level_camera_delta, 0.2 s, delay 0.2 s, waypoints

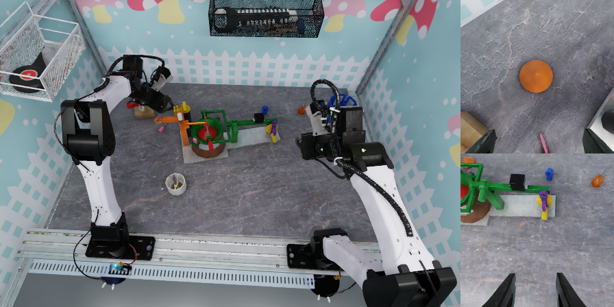R 219 611 454, -26 69 67, 96 10 27, 36. L -244 735 728, 40 80 45, 76 -2 -65, 75. Camera 845, 1 83 56, 100 -1 0

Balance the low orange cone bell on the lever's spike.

R560500480483509490501 L520546524500496501501
